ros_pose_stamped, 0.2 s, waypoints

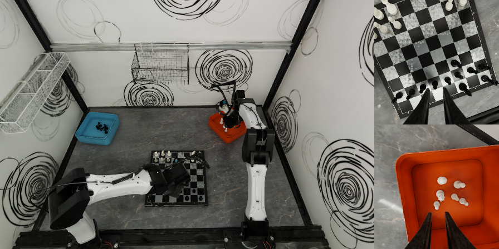R 550 -303 65, 30 14 -94, 47 -88 2, 23. L 197 -4 71, 34 -15 -93, -36 -93 2, 24. Camera -135 -55 896, 64 -2 -77, -2 -100 0
right_pose: {position: {x: 0.5502, y: -0.3032, z: 0.0646}, orientation: {x: -0.955, y: -0.242, z: -0.167, w: 0.033}}
right_gripper: {position: 0.0229}
left_pose: {position: {x: 0.1973, y: -0.0041, z: 0.0706}, orientation: {x: 0.966, y: -0.178, z: 0.181, w: 0.042}}
left_gripper: {position: 0.0242}

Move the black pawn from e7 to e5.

right_pose: {position: {x: 0.5511, y: -0.3000, z: 0.0609}, orientation: {x: -0.954, y: -0.243, z: -0.170, w: 0.046}}
right_gripper: {position: 0.0233}
left_pose: {position: {x: 0.1953, y: -0.0002, z: 0.0701}, orientation: {x: 0.969, y: -0.177, z: 0.170, w: 0.031}}
left_gripper: {position: 0.0230}
